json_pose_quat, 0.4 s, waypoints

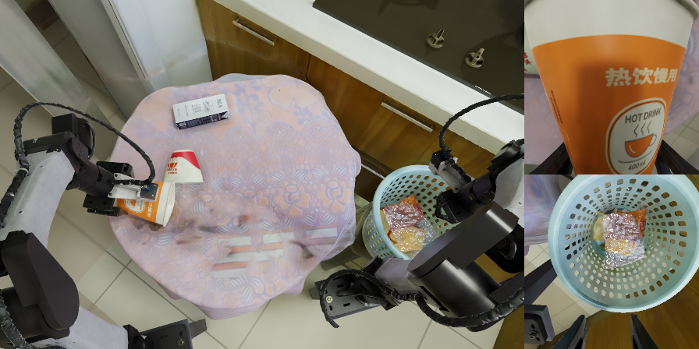R 110 -462 74, -1 1 -100, 9 -100 -1, 40. L 330 218 59, -5 -17 -98, -92 39 -2, 70. Camera 41 -23 806, 33 -9 -94, -26 -97 0
{"right": {"position": [0.110, -0.462, 0.074], "rotation": [0.007, -0.999, -0.047, 0.004], "gripper": 0.040}, "left": {"position": [0.330, 0.218, 0.059], "rotation": [0.067, 0.548, -0.832, 0.059], "gripper": 0.070}}

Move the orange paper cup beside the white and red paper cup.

{"right": {"position": [0.109, -0.462, 0.074]}, "left": {"position": [0.322, 0.218, 0.029], "rotation": [0.087, 0.539, -0.836, 0.051], "gripper": 0.069}}
